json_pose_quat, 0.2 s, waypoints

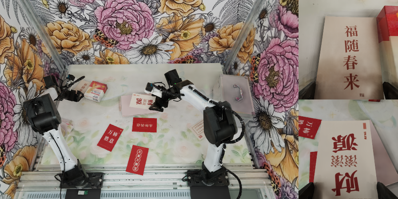R 370 -45 139, 11 69 -72, 98 -21 -5, 90. L 508 429 32, 57 -29 -77, -37 -93 8, 89. Camera -150 -13 966, 54 -1 -84, -2 -100 0
{"right": {"position": [0.370, -0.045, 0.139], "rotation": [0.252, -0.727, -0.576, -0.277], "gripper": 0.090}, "left": {"position": [0.508, 0.429, 0.032], "rotation": [0.100, 0.927, -0.162, 0.322], "gripper": 0.089}}

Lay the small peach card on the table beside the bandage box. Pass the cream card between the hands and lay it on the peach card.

{"right": {"position": [0.371, -0.046, 0.139], "rotation": [0.251, -0.727, -0.574, -0.281], "gripper": 0.086}, "left": {"position": [0.524, 0.440, 0.038], "rotation": [0.074, 0.910, -0.168, 0.372], "gripper": 0.086}}
